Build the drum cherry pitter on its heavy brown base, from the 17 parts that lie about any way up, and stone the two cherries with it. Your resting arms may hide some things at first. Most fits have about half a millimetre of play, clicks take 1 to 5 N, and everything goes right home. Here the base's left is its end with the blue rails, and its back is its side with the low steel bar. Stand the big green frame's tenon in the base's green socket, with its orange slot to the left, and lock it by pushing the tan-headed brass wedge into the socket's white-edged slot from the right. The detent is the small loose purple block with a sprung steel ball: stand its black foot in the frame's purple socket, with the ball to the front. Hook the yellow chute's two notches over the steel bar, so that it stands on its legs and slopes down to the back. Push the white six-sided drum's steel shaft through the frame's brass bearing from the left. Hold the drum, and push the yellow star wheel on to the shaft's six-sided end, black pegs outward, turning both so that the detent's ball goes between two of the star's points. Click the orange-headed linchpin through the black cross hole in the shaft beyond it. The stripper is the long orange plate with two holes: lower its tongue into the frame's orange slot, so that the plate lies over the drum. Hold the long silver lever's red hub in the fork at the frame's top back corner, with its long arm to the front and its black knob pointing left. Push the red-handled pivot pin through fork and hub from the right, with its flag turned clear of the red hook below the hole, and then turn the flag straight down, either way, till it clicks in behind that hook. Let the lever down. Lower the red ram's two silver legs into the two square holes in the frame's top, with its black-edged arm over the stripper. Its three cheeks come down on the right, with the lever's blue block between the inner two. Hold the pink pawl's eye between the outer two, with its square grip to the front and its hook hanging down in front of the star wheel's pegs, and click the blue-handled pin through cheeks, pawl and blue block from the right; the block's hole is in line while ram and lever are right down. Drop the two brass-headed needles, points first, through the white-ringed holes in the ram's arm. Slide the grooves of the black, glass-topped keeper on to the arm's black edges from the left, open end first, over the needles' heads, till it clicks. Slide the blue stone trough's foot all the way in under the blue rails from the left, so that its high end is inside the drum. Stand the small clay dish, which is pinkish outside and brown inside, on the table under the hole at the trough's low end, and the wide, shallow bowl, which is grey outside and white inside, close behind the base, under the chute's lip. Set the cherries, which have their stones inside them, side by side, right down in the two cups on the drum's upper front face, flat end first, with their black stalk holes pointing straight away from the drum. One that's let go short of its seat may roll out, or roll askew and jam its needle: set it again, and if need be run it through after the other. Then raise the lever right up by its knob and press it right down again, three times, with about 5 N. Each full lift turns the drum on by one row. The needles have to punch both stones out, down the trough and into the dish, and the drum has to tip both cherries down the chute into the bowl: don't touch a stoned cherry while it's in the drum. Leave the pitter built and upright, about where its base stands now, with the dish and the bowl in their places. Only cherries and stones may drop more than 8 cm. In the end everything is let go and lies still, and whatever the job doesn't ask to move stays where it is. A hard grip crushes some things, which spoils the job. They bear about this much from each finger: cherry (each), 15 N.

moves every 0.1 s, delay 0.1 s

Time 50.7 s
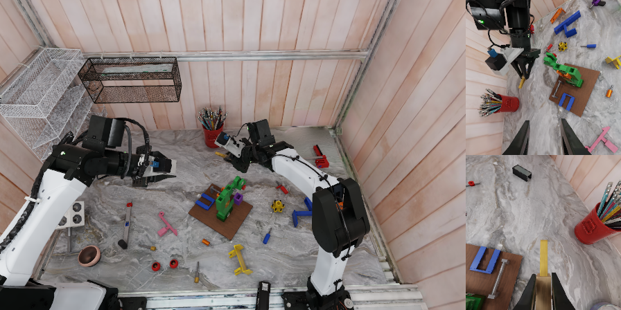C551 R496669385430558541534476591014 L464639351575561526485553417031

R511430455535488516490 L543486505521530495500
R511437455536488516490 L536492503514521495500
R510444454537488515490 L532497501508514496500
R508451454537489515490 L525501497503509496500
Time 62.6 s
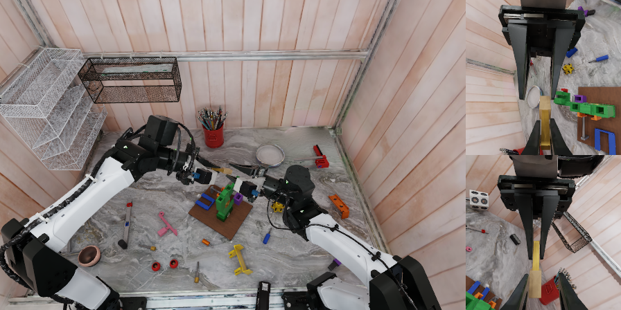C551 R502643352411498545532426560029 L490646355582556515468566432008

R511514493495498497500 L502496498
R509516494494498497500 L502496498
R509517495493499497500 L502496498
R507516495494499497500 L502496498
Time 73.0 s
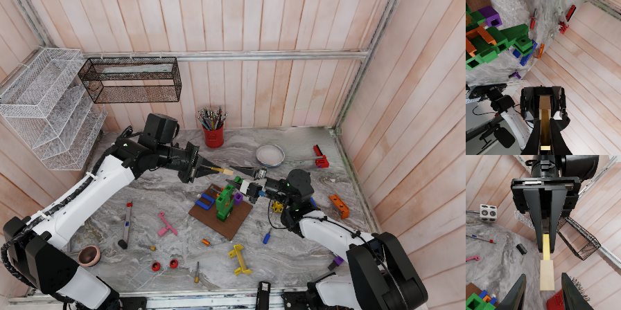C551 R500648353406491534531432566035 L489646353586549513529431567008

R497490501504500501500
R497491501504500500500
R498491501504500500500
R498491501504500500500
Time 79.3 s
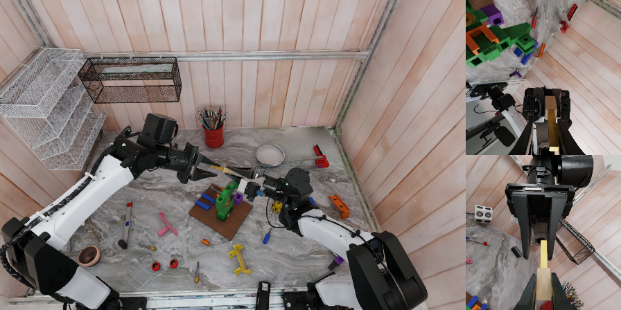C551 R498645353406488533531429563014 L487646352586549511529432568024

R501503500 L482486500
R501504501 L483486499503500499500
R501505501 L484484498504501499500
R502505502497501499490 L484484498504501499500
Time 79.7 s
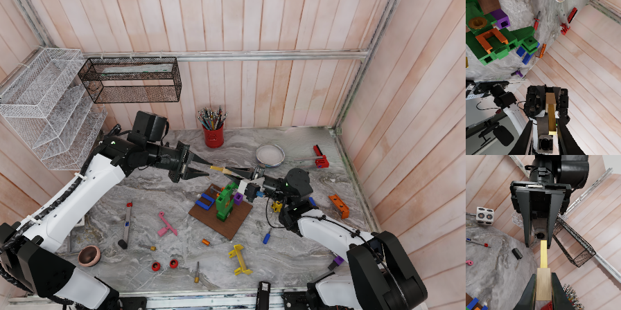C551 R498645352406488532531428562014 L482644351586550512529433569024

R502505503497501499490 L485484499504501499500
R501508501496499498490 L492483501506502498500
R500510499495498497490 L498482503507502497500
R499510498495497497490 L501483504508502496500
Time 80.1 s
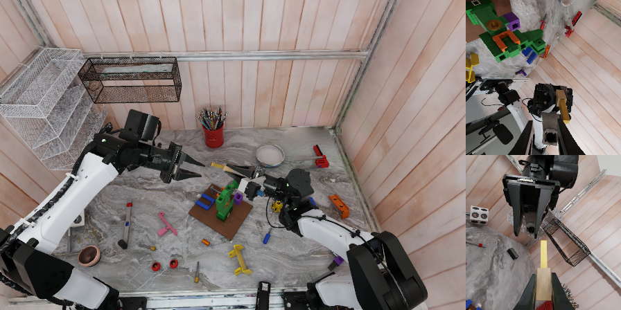C551 R499643353407485535534428560014 L478644350585552510531436571024

R498511498495497497490 L502484505508501496500
R498511498495497497490 L502484506508501496500
R498511498495497497490 L502485507508501496500
R498511498495497497490 L502485507508501496500
R498511498495497497490 L502485507508501496500
R498511498495497497490 L502485507508501496500
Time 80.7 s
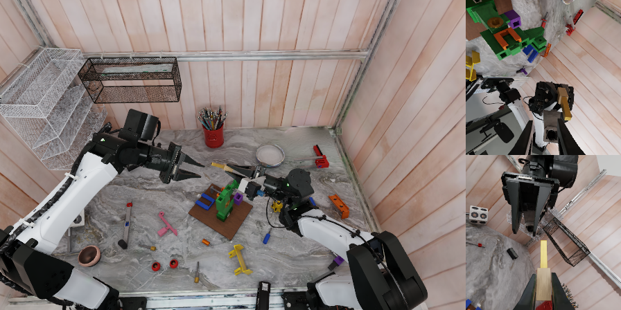C551 R499643353407486535534428560014 L478643349585552509531437571024

R498510498495497497490 L502485507508501496500
R499507498497498498490 L502485508508500496500
R499504498 L502485508508500496500
R499502499 L502485508508500496500
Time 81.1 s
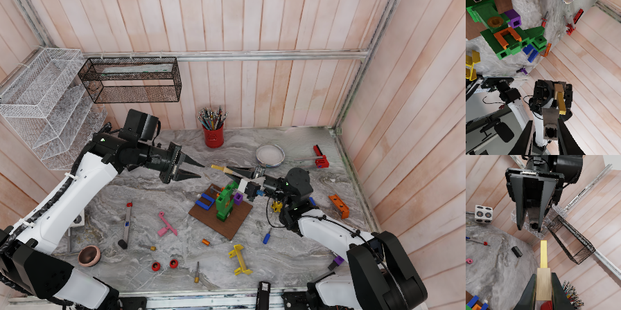C551 R499645353407489534532429563014 L478643349585552509531437571024

R499502499 L502485508508500496500
R499502499 L502485508508500496500
R500502499 L502485508508500497500
R500501499 L501487506507500497500
R499502499 L501490504505501498500
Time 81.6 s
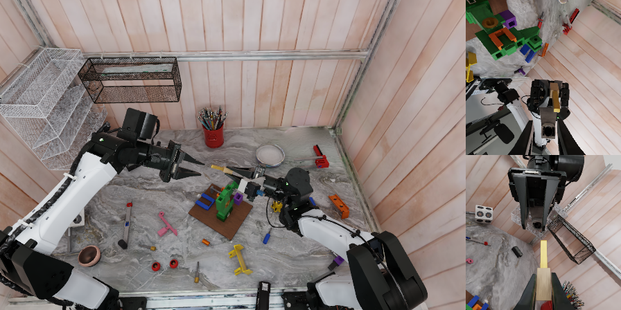C551 R499645353407489534532429563014 L478641350586550512529433569024

R500502499 L501495503504501499500
L501497503503501499500
L501498502
L501498502
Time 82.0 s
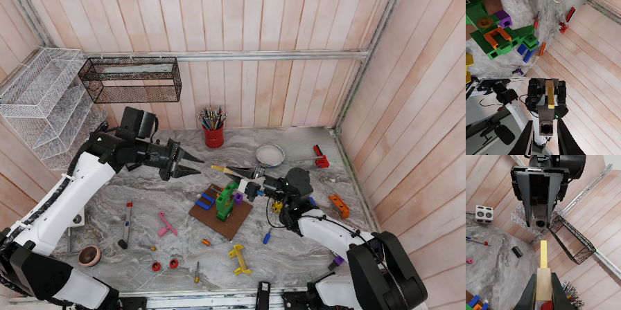C551 R499645353406489533531429563014 L478640350586549512529432568024

L501498503
L501498503
L501498503
R507517494489501497490 L489504499511503505500
R515533488478503494490 L478509495521505511500
R526549478468505491490 L462511491534508520500
R532555472463506490490 L451515488542510527500
R532563473461508490490 L446518489545513532500
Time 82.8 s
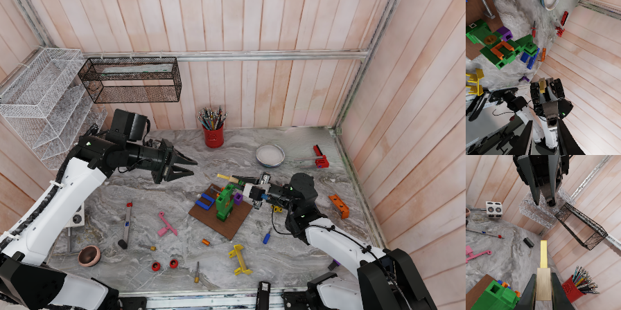C551 R506655348408502539530442576014 L470639348582553521541420544024

R530570475460509489490 L444523490545514535500
R522574482462510489490 L445529491542515539500
R518573488465511490490 L445532492540516541500
R511565495471510491490 L447533492536517542500
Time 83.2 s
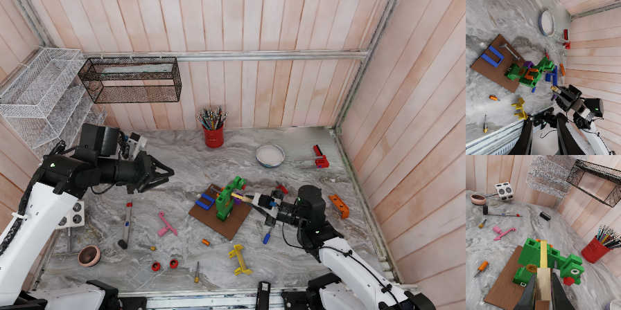C551 R514673342413526543534468588014 L453643343568563538568427502024

R506557501477510493490 L448534493532516541500
R501550505481509494490 L453534494526515539500
R497544507484508495490 L457534494522514537500
R492535508489506496490 L463531495518513534500
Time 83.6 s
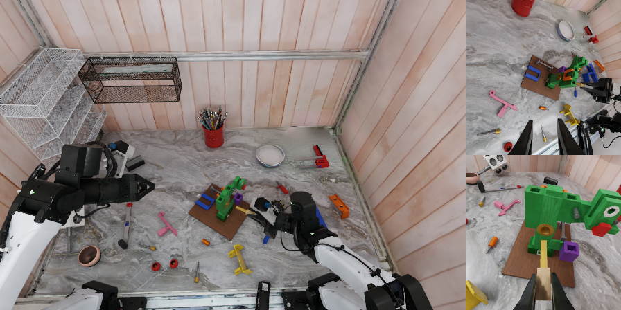C551 R516692342421545541541489591014 L439650340551570550586457472024

R490529511492505497490 L466530496515511531500
R490523510497503498490 L471526498512509527500
R490519510 L474524499510508524500
R490516507501500500490 L479519501507506518500
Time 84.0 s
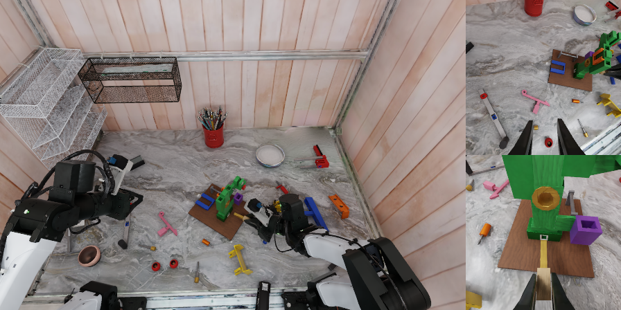C551 R514703344425553539544497590014 L431657336538575555590484459024

R491517502500499500490 L482515502506503514500
R493509501 L488510504504501509500
R495502501503498501490 L493508504502501506500
R495496502504499502490 L495506506501500505500
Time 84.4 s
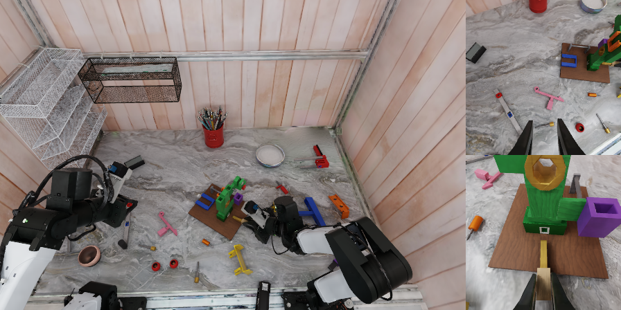C551 R513709344425555537544499590014 L428659335534575557589494455024

R496496501503498502490 L496507506500499504500
R496498500502498501490 L496506505500499503500
R496499499 L497507505500499503500
R496499498 L497507505499499503500
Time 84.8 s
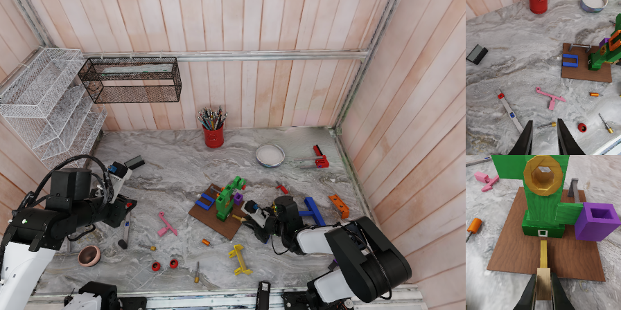C551 R512708345425554538544498590014 L428659336533575557589495454024

R497499498 L497507505499499503500
R497499499 L497507505499499503500
R497499499 L497506504
R496499498 L497506505
R496499498 L497506505
R497499499 L497507505
R497499499 L497506504
R496499498 L497506504
R496499498 L497506505
R497499499 L497507505
R497499499 L497506505
R496499498 L497506504
R496499498 L497506504
R497499499 L497506504
R497499499 L497507505
R496499499 L497507505499498502500
R496499498 L497506504
R497499498 L498505503
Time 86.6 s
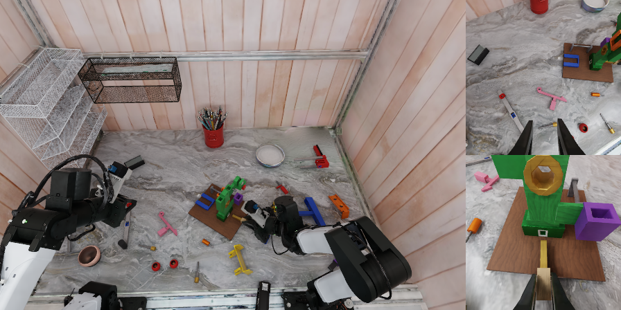C551 R512708345425554538544498590014 L427659336533575558589496455024

R497499499 L498506503
R497499499 L498506503
R494500500 L498506503
R492501501 L498506503
R491501502 L498506503
R489499504503498501490 L498505503
R488497506504499502490 L499502502
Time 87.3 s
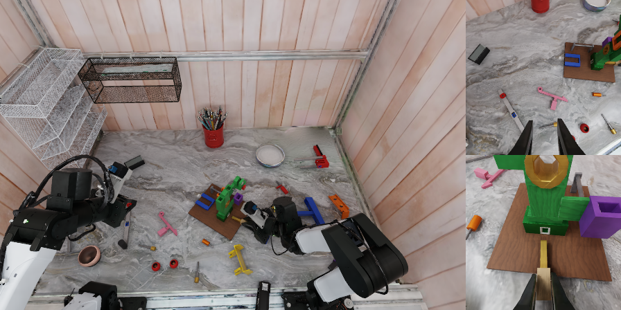C551 R512710344425555537543499590014 L427659336532575558589497455024

R489496506503499502490
R492496506503499502490
R494496505
R495496504
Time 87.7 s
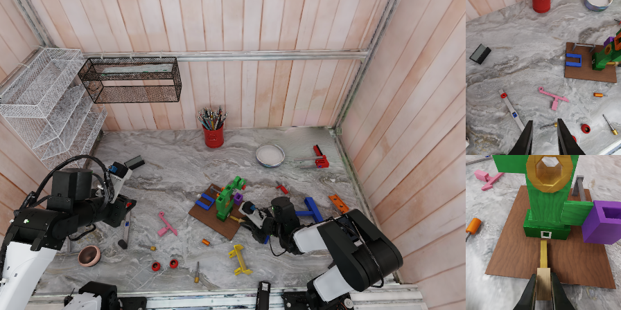C551 R510710345424554537543499590014 L427659336531575558590497456024

R495496504
R495496503
R495496503
R495496503
R495496503
R495496503
R495496503
R496496503
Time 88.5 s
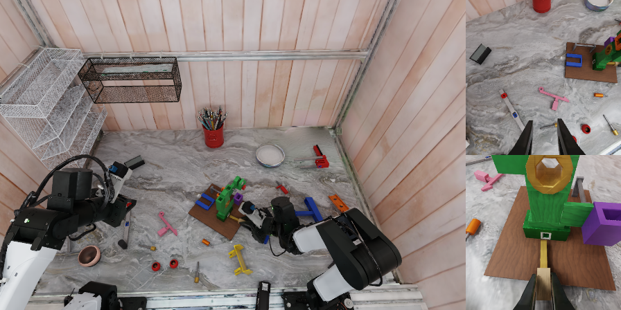C551 R510710345424553537543498590014 L427660337531575558590497456024

R497496503
R497496503
R497496503
R497496503
R497496503
R497497502
R498498501
hold
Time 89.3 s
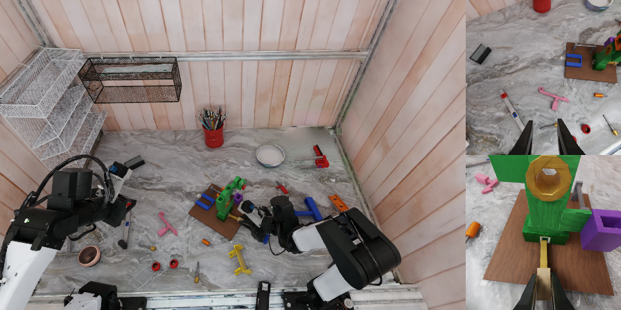C551 R509709346424552537543497590014 L427660337531575558590497456024

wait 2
R498500501
R496500502
R496498504
R496495505502501501490
R496493505
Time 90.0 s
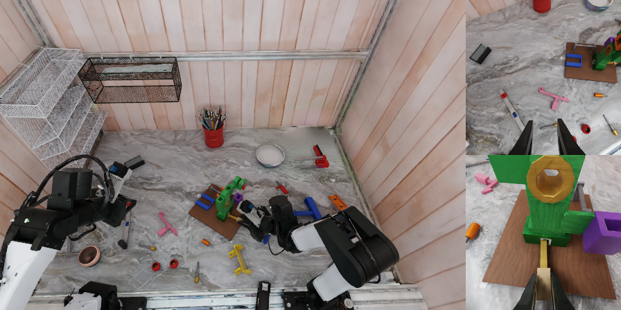C551 R508709346424553537542497591014 L427660337531575558590497456024

R500500500500500500490
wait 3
R499498503501500501490
R499496505502501501490
R499494508503501502490
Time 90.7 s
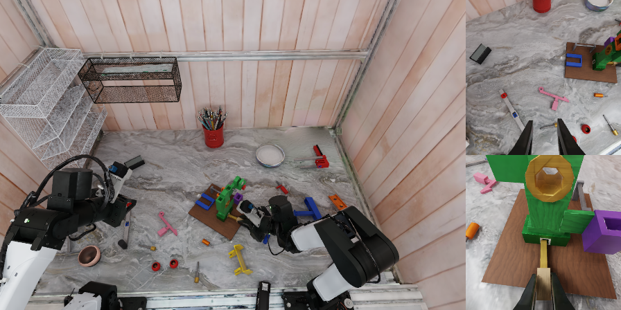C551 R508710346424553537543498590014 L427660337531575558590497456024

R499491510504501503490
R500490513504503502490
R501489515505503502490
R502489516506504502490
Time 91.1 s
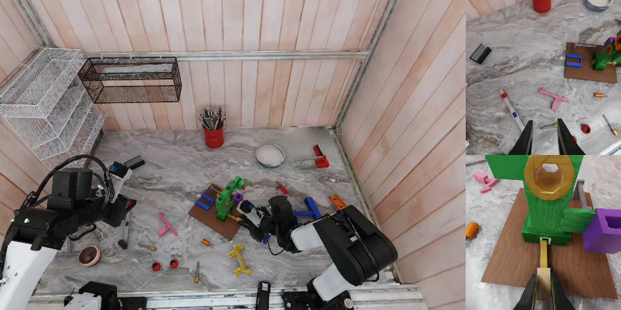C551 R508710346424553537543498590014 L427660337531575558590497456024

R502488517506504501490
R502488517506504501490
R502488517506504501490
R500490511505506502490
R497489508505508503490
R495489506504510503490
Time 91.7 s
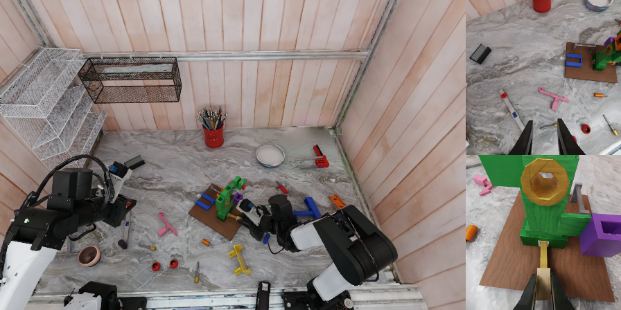C551 R508709347424553538544498590014 L427660337531575558590497456024

R495489504505510504490
R498489504504509504490
R500491503503506503490
R501493502502504503490
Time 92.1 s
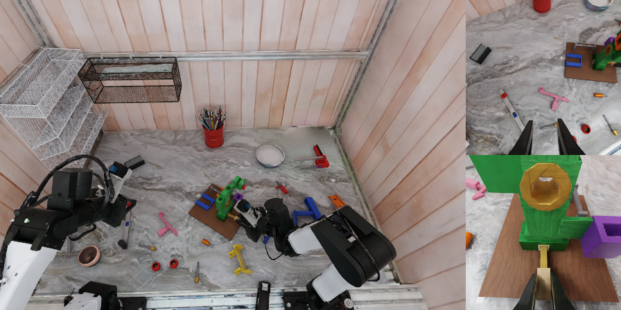C551 R506709346427552544550498586014 L427660337531575558590497456024

R502495501502503502490
R502496499502502501490
R503498498501502501490
R503499497500501500490
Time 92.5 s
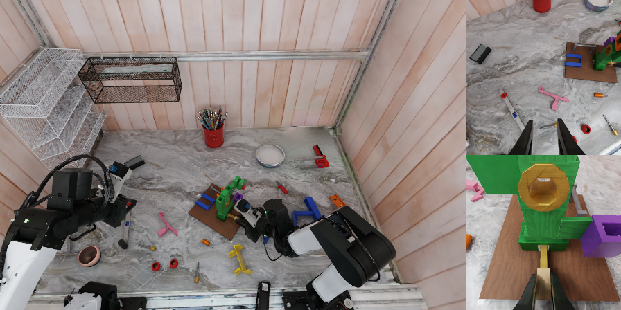C551 R506709346427552544551498586014 L427660337531575558590497456024

R503499497
R503499497
R503499498
R503499497
R503499497
R503499497
R503499497
R503499497
R503499498
R502499499
hold
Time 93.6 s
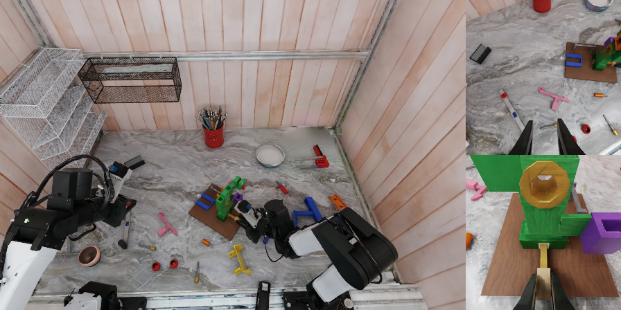C551 R507709346428553545552498586014 L427660337531575558590497456024

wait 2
R498498501501500501490
R496497503
R495496504
R493495505502500502490
R491494507502500502490
R490494507503500502490
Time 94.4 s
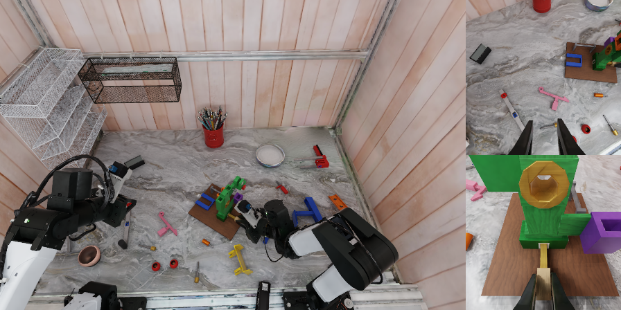C551 R507709346428553545552499585014 L427660337531575558590497456024

R488494509503499502490
R486494510503499502490
R486494510502499502490
R487494510502499502490
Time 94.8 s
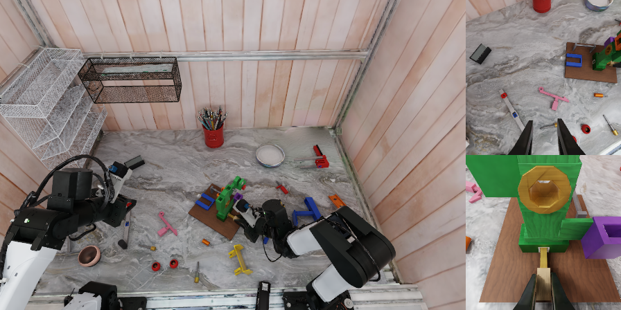C551 R505709347428553545553498585014 L427660337531575558590497456024

R486494510502499502490
R487494510502499502490
R486494510503499502490
R486494510503499502490
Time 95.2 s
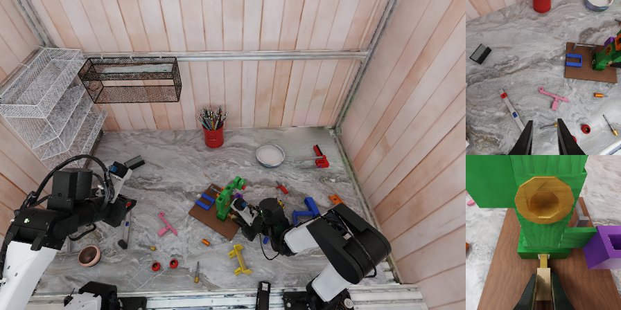C551 R503709348428553545552499585014 L427660337531575558590497456024

R486494510503499502490
R487491509503499503490
R488488509504499504490
R489489508504499504490
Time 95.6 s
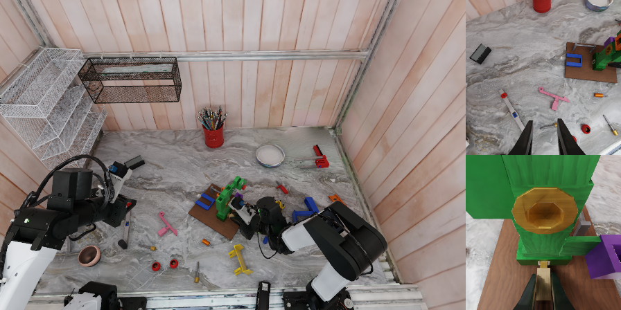C551 R502709349428553545553498585014 L427660337531575558590497456024

R488486509505498504490
R487483510506498505490
R487484510506498505490
R486481511507498506490
R484478512508498506490
R485478512508498506490
R484476513509497507490
R482473514510497508490
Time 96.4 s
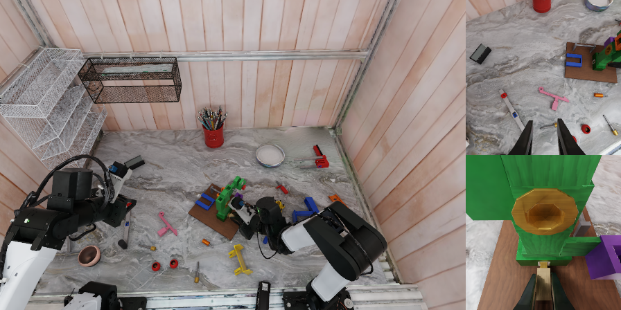C551 R502709349429553546553498585014 L427660337531575558590497456024

R482473514510497508490
R481471515511497509490
R481468515511497509490
R480465516512496510490
R479463517513496511490
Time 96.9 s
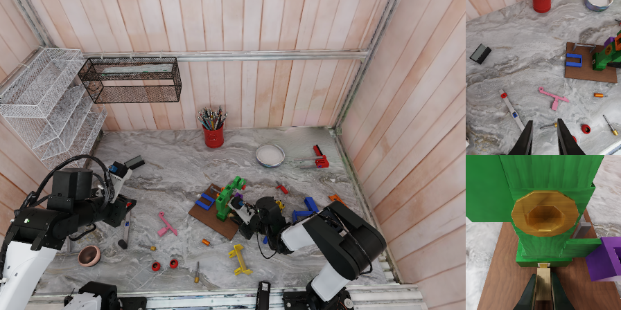C551 R501709349428553546553498585014 L427660337531575558590497456024

R479463517513496511490
R478460518514496511490
R477457518515496512490
R477457518515496512490
R477458518515496512490
R477458518515496512490
R477458518515496512490
R478457518515496512490
R478457518515496512490
R500500500500500500490
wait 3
R496492503503499502490
R492486506505499504490
R490482508507498506490
R487478510508498507490
R487478510508498507490
R488478510508498507490
R488479510509498508490
R488480510510498509490
R488479509509499508490
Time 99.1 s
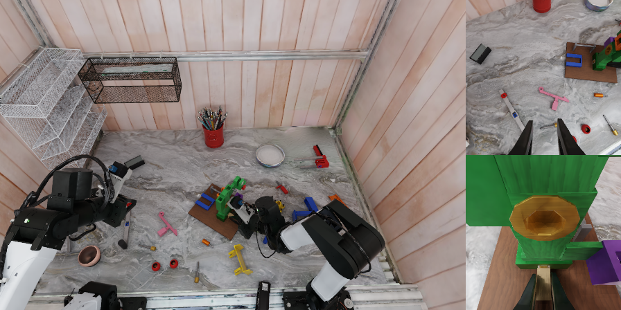C551 R501709350428552546553498585014 L427660337531575558590497456024

R487478508508501507490
R489477508507499505490
R490476509506498503490
R491478509507495504490
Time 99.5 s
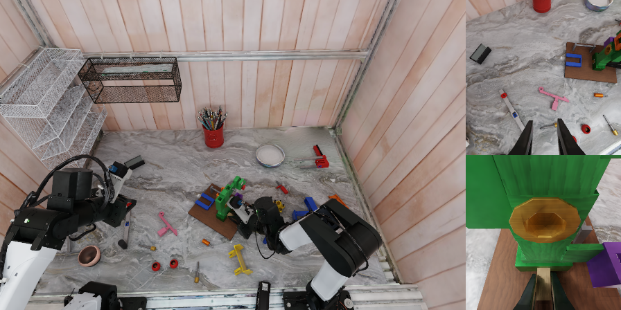C551 R500709350428552546553498585014 L427660337531575558590497456024

R492479509508494506490
R491479509508496508490
R489478507506497509490
R489478507509497507490
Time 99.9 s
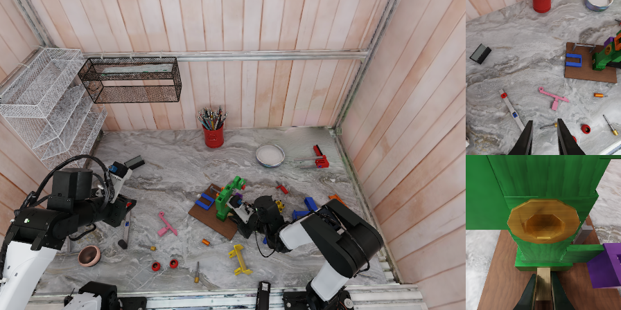C551 R500709350428553545553499585014 L427660337531575558590497456024

R489478507511497505490
R492482506509498504490
R494485505508499504490
R495488504506499503490
R496489504506499503490
R497492503504499503490
R498495502503499502490
R500497501502499502490
R500498500502499501490
R500498500
hold
R500498500
hold
R500498500
hold
R499498500
R499498500
R498498500
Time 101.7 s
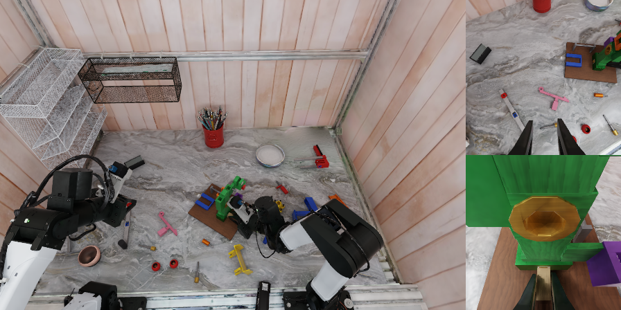C551 R501709350428552546553498585014 L427660337531575558590497456024

R498498500
R502505499499500499490
R506512497496502496490
R506513497496502496490
R506513496496502496490
R504510499497501497490
R502507501498501498490
R499502502500501499490
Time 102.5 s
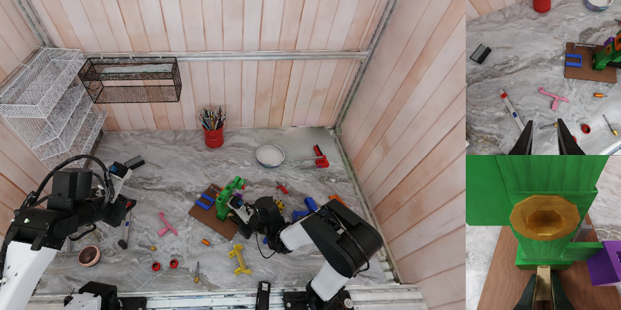C551 R501709350428552546553498585014 L427660337531575558590497456024

R496498504501500500490
R496495505502500501490
R495493507503500502490
R494490508504500502490
R493487509505500503490
R492485509505500504490
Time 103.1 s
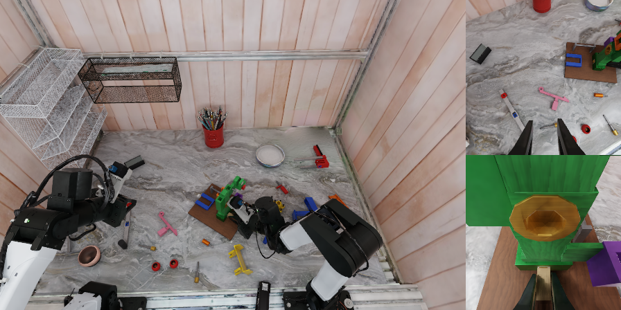C551 R501709350428552546553498585014 L427660337531575558590497456024

R491483510506499504490
R490482510506499505490
R490481510507499505490
R490481510507499505490
R490480510507499505490
R492484509505499504490
R493487507504500504490
R493488507504500503490
R495490506503500503490
R496493505502500502490
R497495504501500501490
R499498503
R499499502500500500490
R499499502
R499499501
R499499502
R499499502
R499499501
R498499501
R498499501
R499499502
R499499502
R499499502
R499499502
R499499502
R499499502
R499499501
R499499501
R499499501
R499499502
R499499502
R499499501
R498499501
R498499501
R499499502
R499499502
R499499502
R499499501
R499499502
R499499502
R504509496496501497514
R509520490492501494513
R518519482490501493511
R528520475488501491500
R543518467483506488500
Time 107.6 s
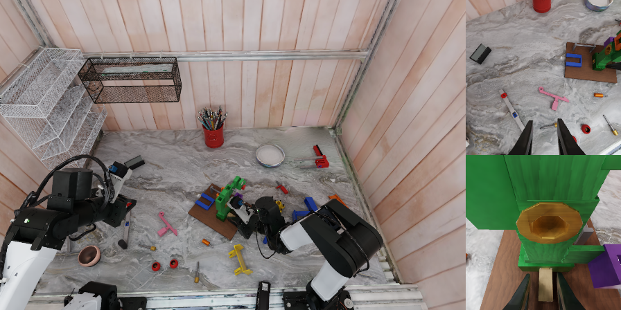C551 R502708348427551545551499586026 L427660337531575558590497456024

R553518464479511486500
R565519459471520482500
R575523455463529479500
R583524451457536478508
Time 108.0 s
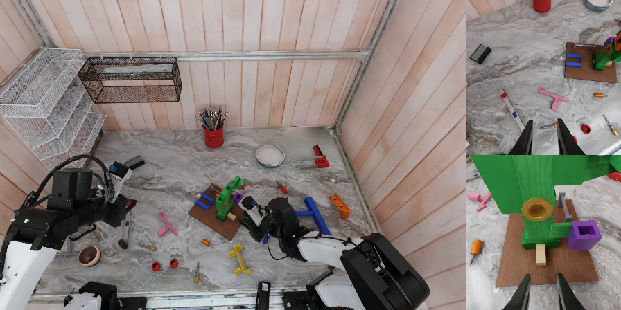C551 R514699343433555550561503579026 L427660337531575558590497456024

R587523449453540479508
R589517449451543481505
R589510447450545483500
R587510445448545485500
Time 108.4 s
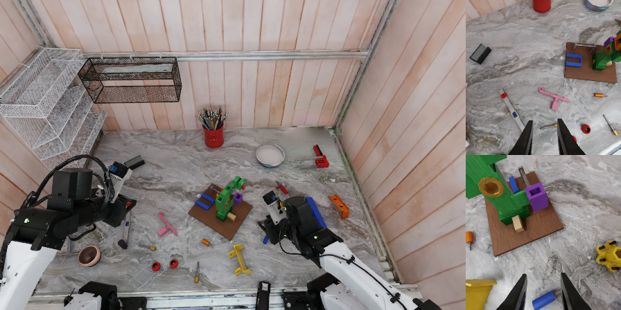C551 R533694338455573551585516550033 L427660337531575558590497456024

R583510442447544488500
R578512441446542491500
R572510441447541494500
R566508442449539498500
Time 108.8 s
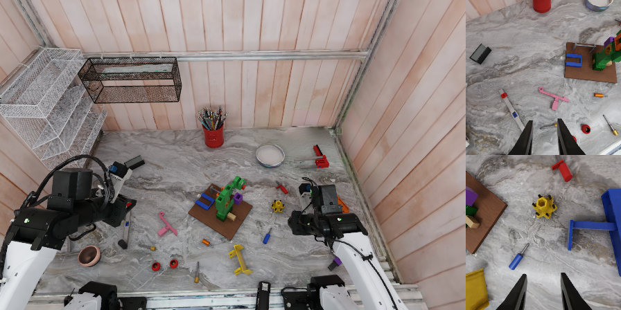C551 R558691333480591536597522499033 L427660337531575558590497456024

R560505442451538501500
R553503443454535503500
R546502445456532505500
R538503446459529508500
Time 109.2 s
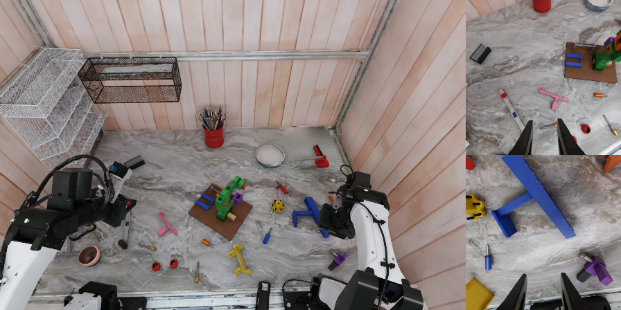C551 R579691328486598512587518453033 L427660337531575558590497456024

R533502447461527510500
R526503450465523511500
R520503454468520511500
R507508460474514510500
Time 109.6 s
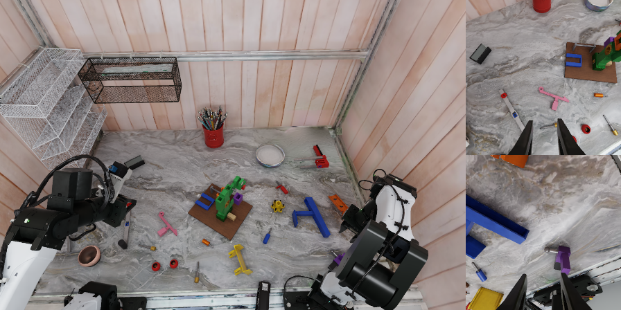C551 R594695322480598496569511428033 L427660337531575558590497456024

R495512464479509508500
R485511466482504507500
R481510466484502507500
R482506467484501508500
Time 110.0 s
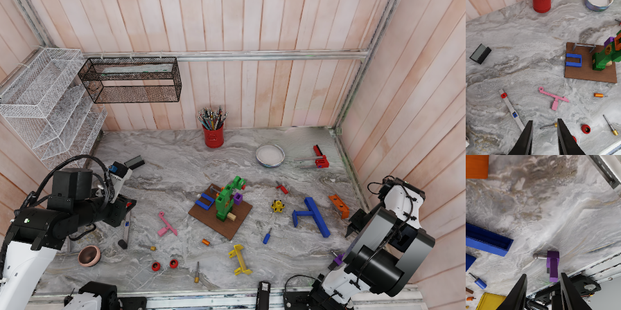C551 R596699320478597492564508423033 L427660337531575558590497456024

R483501469484501507500
R484498470485501507500
R484498469484501507500
R483498469484501508500
